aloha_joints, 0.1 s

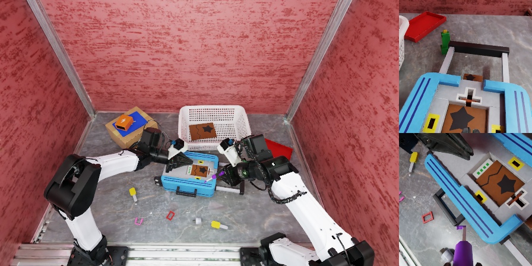R joints 21 64 59 -51 -30 -4, 231 -127 218, 28 63 -73, 62 -69 -36, 14. L joints -25 103 59 5 58 32, 319 -11 154, 0 -94 -34, -100 -1 3, 0. Camera -135 -45 882, 64 -1 -77, 1 -100 1
[-0.445, 1.800, 1.032, 0.093, 1.006, 0.564, 0.00, 0.365, 1.124, 1.032, -0.891, -0.519, -0.078, 0.16]

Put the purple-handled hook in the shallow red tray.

[-0.416, 1.827, 1.145, -0.302, 0.907, 0.832, 0.00, 0.370, 0.960, 1.019, -0.966, -0.394, 0.046, 0.00]
